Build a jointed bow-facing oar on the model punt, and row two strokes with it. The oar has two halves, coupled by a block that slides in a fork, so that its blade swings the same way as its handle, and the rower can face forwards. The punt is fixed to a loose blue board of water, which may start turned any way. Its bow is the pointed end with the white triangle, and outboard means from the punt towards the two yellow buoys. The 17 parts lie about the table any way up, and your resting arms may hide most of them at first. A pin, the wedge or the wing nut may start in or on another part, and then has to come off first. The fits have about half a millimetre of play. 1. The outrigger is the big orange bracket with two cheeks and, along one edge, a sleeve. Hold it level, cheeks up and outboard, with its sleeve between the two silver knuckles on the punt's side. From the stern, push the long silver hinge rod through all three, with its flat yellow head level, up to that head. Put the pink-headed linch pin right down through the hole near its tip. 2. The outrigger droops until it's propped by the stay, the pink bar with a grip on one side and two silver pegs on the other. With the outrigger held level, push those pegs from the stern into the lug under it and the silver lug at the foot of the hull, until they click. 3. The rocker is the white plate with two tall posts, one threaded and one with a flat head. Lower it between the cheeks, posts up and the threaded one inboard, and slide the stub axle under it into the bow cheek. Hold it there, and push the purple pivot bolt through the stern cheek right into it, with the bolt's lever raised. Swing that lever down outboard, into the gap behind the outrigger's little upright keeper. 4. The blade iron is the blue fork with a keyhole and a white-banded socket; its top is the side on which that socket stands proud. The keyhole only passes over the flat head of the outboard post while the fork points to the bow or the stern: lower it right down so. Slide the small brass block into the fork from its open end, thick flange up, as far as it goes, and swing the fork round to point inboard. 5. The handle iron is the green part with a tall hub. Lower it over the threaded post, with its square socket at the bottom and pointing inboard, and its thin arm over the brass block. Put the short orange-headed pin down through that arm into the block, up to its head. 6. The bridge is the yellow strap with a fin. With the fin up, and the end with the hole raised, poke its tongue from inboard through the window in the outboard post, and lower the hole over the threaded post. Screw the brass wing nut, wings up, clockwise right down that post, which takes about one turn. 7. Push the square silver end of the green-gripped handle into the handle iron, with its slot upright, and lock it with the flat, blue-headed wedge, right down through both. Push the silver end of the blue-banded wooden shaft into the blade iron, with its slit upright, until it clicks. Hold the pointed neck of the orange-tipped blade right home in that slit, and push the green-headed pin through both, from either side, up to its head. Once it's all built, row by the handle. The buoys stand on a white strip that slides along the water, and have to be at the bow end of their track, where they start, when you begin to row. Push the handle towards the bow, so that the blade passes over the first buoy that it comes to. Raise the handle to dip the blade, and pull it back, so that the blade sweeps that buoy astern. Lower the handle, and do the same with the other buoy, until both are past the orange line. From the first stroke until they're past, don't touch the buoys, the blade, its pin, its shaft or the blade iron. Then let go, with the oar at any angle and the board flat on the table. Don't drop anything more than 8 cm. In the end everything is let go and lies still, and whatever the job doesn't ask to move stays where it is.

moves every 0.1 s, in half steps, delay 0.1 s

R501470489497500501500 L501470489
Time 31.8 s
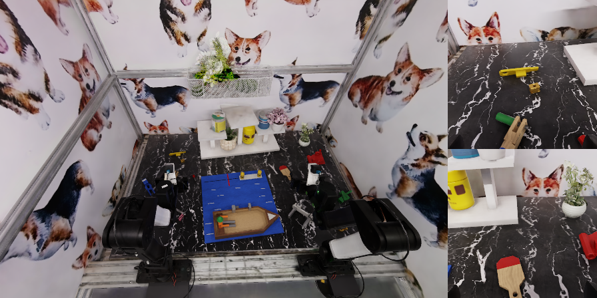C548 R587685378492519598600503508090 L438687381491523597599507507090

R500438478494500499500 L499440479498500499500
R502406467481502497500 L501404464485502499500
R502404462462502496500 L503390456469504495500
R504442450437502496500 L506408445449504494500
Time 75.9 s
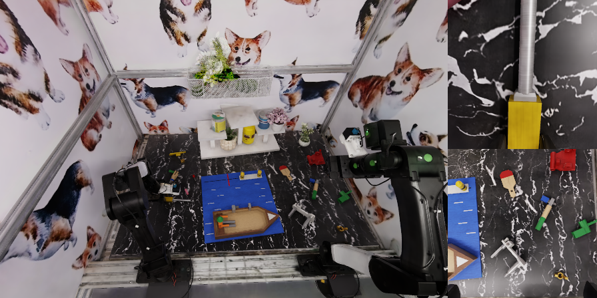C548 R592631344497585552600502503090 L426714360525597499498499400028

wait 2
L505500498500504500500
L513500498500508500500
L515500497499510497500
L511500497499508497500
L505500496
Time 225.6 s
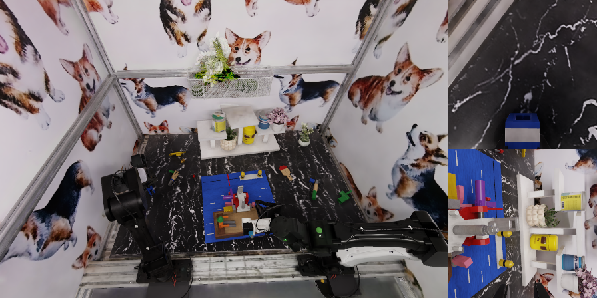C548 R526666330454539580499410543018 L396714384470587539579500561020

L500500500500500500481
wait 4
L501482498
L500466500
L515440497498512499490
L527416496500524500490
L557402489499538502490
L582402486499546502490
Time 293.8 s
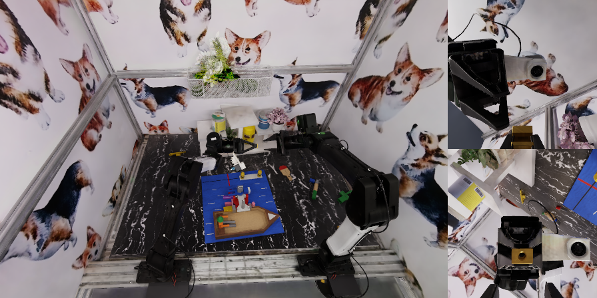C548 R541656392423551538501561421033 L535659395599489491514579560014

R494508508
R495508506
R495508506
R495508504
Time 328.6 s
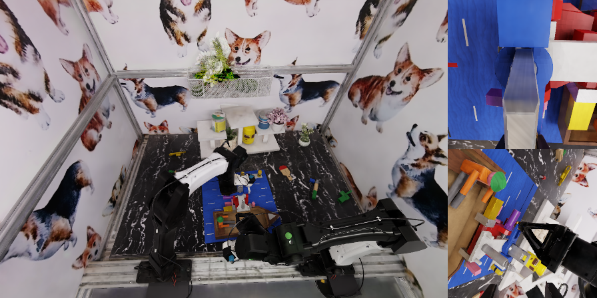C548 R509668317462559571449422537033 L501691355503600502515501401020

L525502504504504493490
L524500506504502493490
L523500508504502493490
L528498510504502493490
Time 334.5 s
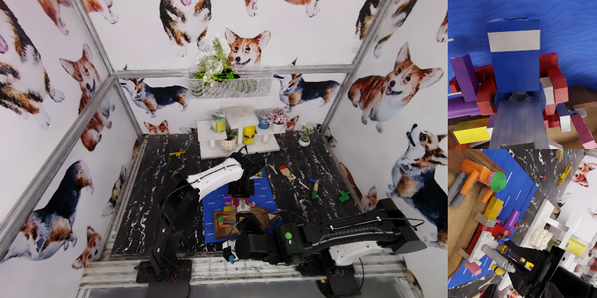C548 R509668317462559571449422537033 L515691348502600503600498493020

L496500503
L495500504
L496500503
L496500503
L496500503
L498500504
L498500504
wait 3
L498500504502500501514
L498500504502500501511
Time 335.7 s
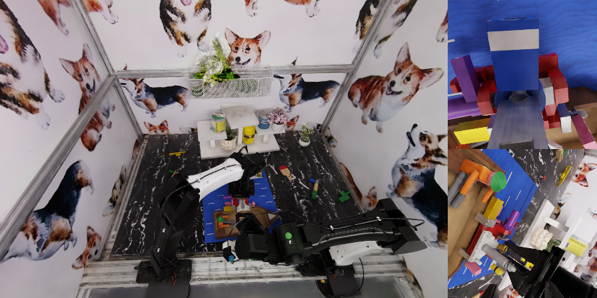C548 R509668317462559571449422537033 L515691349502600503600498493020

L499500502502500501510
L496502495
L495502493
L495502493
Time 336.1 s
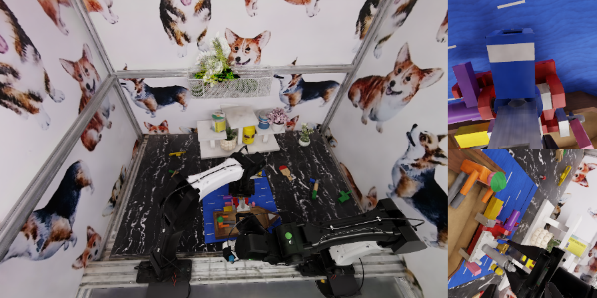C548 R509668317462559571449422537033 L515691350502600506600498493031

L496490491
L496476491
L497464492
L497456494
L494468490
L492482489
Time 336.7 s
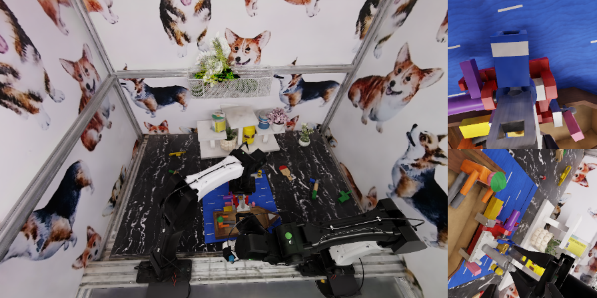C548 R509668317462559571449422537033 L516685350503600507600498493031

L490494488
L494494490
L497494492
L497494492
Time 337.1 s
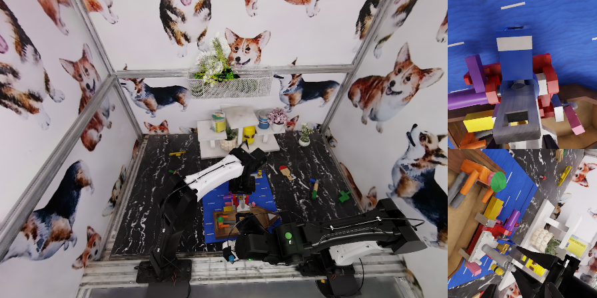C548 R509668317462559571449422537033 L515685350502600505600499493031

L498494495
L500494496
L502494496
L502494496
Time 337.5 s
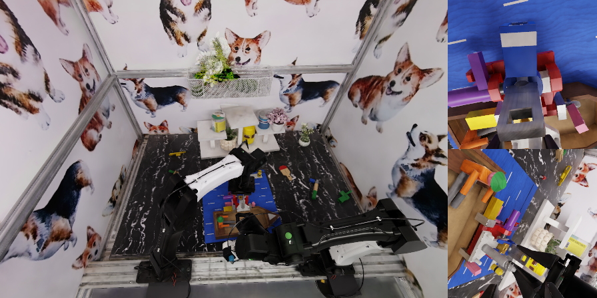C548 R509668317462559571449422537033 L514685349501600505600500493031

L503494499
L503494499
L502494501
L502494501
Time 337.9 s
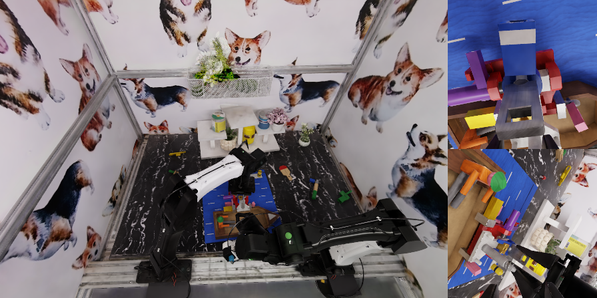C548 R509668317462559571449422537033 L515685349502600504600499493031

L502494501
L500496500
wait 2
R528506510495510497500 L498482499494490490500
R557514521492522494500 L497466496488482485500
R562516524491524491500 L497466496488480485500
R577518529489530492500 L489462499487476482500
R589516533489534492500 L483466498482474482500
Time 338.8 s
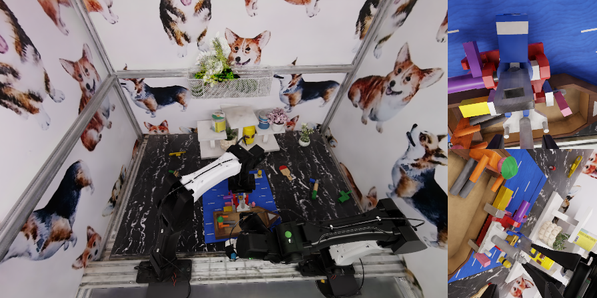C548 R515671319470562572449426543033 L515680348509600501600491500031

R590516531488534494500 L481470497482474482500
R595520530486536493508 L478470495481474481500
R600524530482536491508 L479470493482472479500
R593522526484534492505 L480474492481474481500
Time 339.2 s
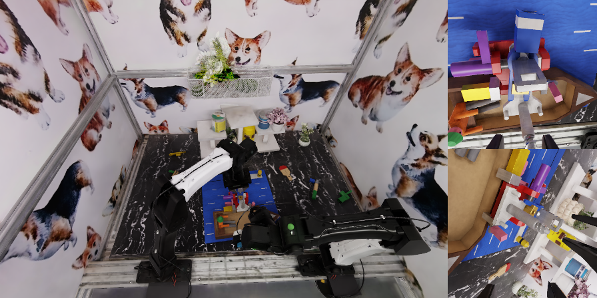C548 R527673325485567573455430555041 L513673349520598496597481513031

R595522525482536491500 L474478489479474480500
R596522523482536491500 L472484488476474481500
R589522520484534492500 L474490489477476483500
R594522520481534492500 L473486491479476480500
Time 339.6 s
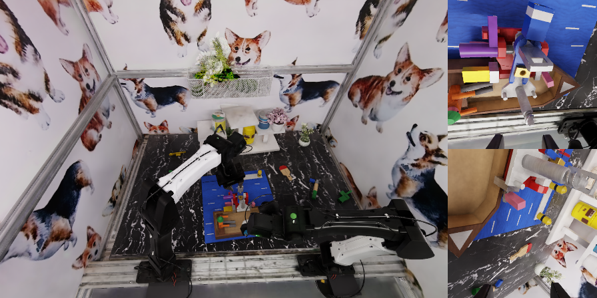C548 R539676331500572569464435567041 L508668348530595492592473527031

R594524518480534494500 L474482489478476477500
R586520516482532495500 L476484490480478478500
R587522514482532495500 L477480492481476476500
R587524514480534494500 L477482492479476475500
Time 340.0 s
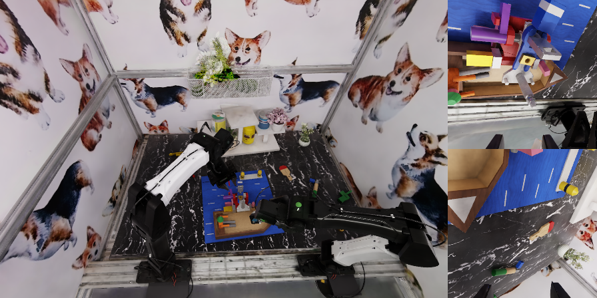C548 R551679335513577563475441577041 L504663346541591489585466540031

R581522513482530495500 L479486493480478478500
R582522511479530496500 L479482496482478475500
R582522511479530498500 L479480493481478472500
R576520510481526497500 L480484494482480475500
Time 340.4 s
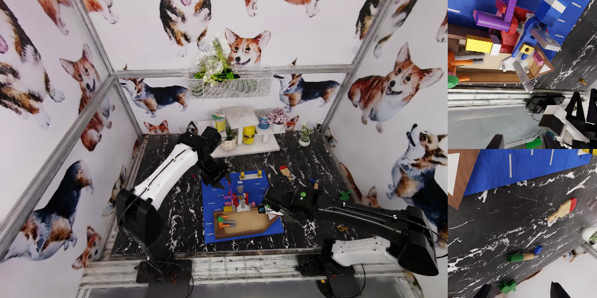C548 R563682340525581553492447585041 L499659345552584489575460552031

R576522510480526499500 L479480496483478473500
R576522510479526501500 L479478496482478470500
R565518509481524501500 L481482497483480473500
R566520512481524501500 L491490500488488480500
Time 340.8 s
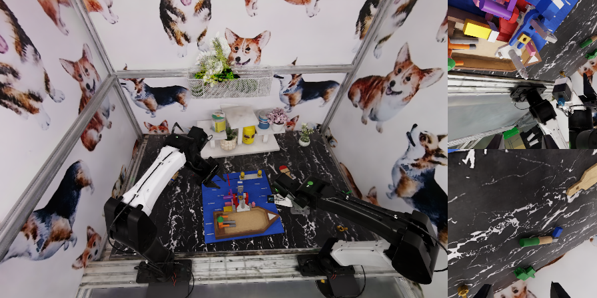C548 R576685344534585541508454588041 L494655345563577491563455563031

R568524513480526503500 L503498499490496488500
R557524512480522503500 L506508501491498491500
R560522515481524506500 L503510504492498494500
R560520518482526509500 L503512504493498496500
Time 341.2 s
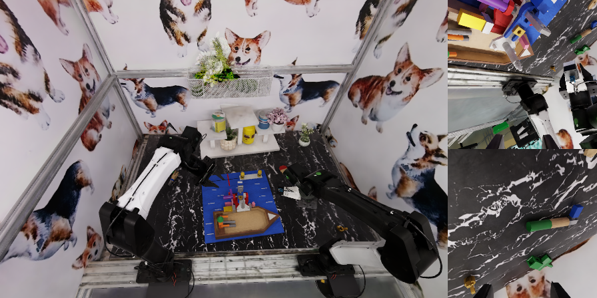C548 R587688347539588528522461589041 L494653344567574491561454565031

R551514520485524508500 L500512504493498496500
R555512524486526509500 L500512504495498497500
R556512527485526510500 L502510505
R550512522488524510500 L503508504
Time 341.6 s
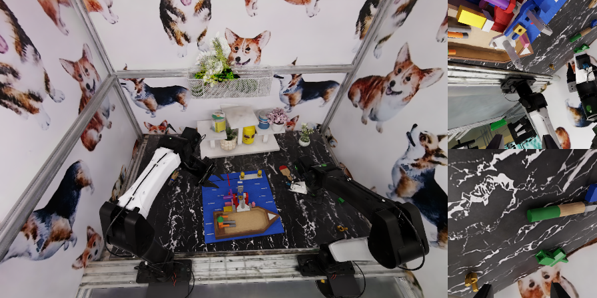C548 R598691351540590514539469587041 L494654344568573490559454566031

R556512523487526511500 L503504504
R558514523487528511500 L501506503
R546512520489524512500 L501506503
R553514519487528511500 L499504502
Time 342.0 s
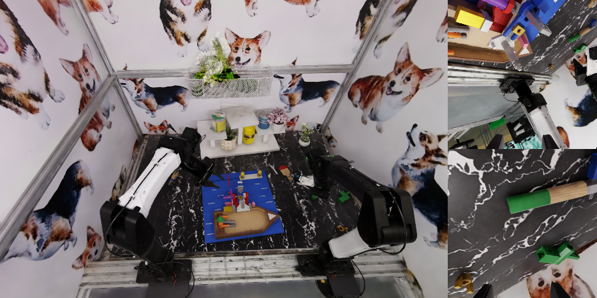C548 R609694356539592503555475580041 L494654345568572490559454566031

R556514518486530513500
R548512516489526512500
R555514511486530513500
R557516507484532517500
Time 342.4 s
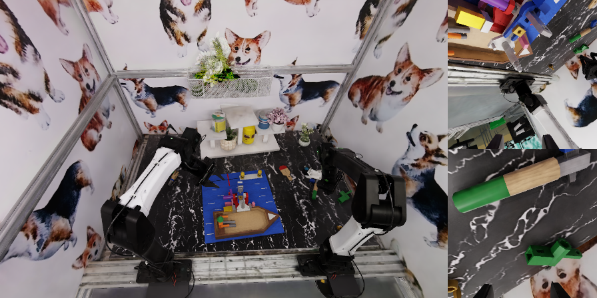C548 R618697360535594494567480571041 L494654345568572489559454567031

R545512508485528515500
R547516504485530515500
R539514498484530517500
R540512501486530518500
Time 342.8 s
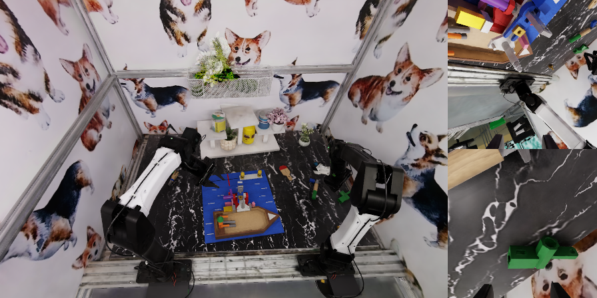C548 R628699365529595486578485561041 L494654345568572490559454567031

R524510492488524514500
R517506484486520513500
R510504485486518513500
R514506491489518512500
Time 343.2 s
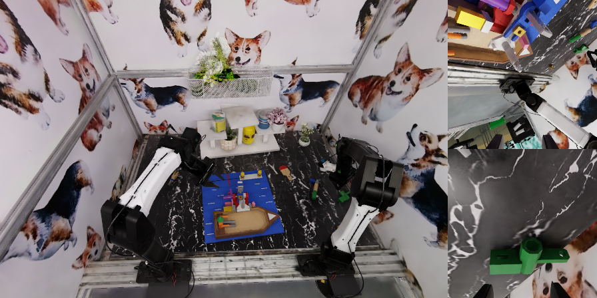C548 R634701368524595482584489553041 L494654345568573489559455567031

R511508488489518512500
R509506482489516512500
R507504483489514512500
R506504485489514512500
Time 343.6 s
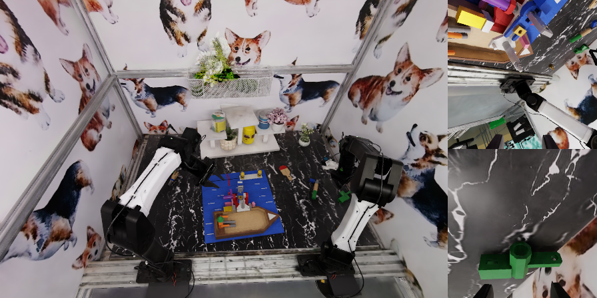C548 R638702369521596479587492548041 L494654345568573489559455567031

R506504485490514511500
R503504486490512511500
R496504482490510511500
R493502483491508509500
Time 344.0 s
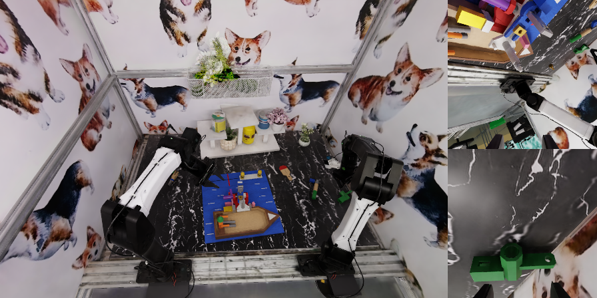C548 R640702370518596478589493544041 L494654345568573489559455567031

R491502479491506509500
R491502479491504509500
R491500482491504509500
R491500482491504509500
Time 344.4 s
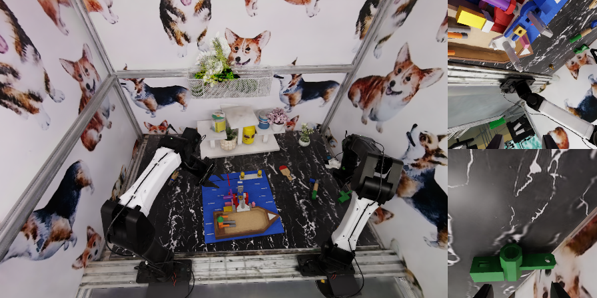C548 R639702369517596477590494544041 L494654345568573489559455567031

R493500483492504507500
R493502487494504503500
R496500491
hold
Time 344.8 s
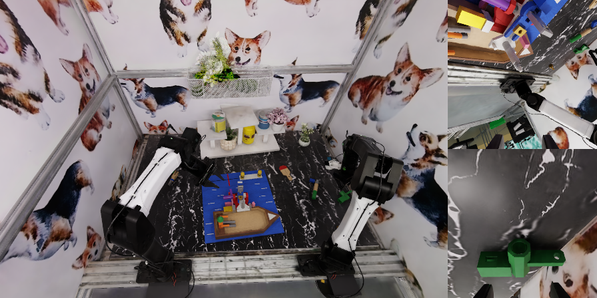C548 R639702367514595473591498542041 L494654345568573489559455567031

hold
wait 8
R503518499502498501500
R505532496504498502500
R505540494505496503500
